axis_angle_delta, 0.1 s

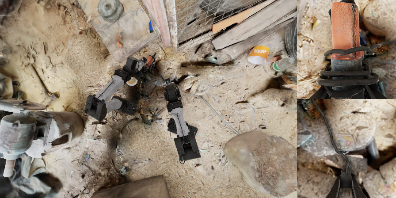R 223 -64 25, 40 29 -87, 60 -80 1, 21. L 280 182 44, 37 -12 -92, -42 -91 -4, 52. Camera 158 -122 1091, -5 17 -98, 34 -92 -18

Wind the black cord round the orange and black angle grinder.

right position: -0.2 0.1 -0.3; rotation: 0.03 0.99 0.13 0.9; gripper: 0.0
left position: -2.3 -0.2 -1.5; rotation: 0.00 0.99 -0.17 5.8; gripper: 1.1
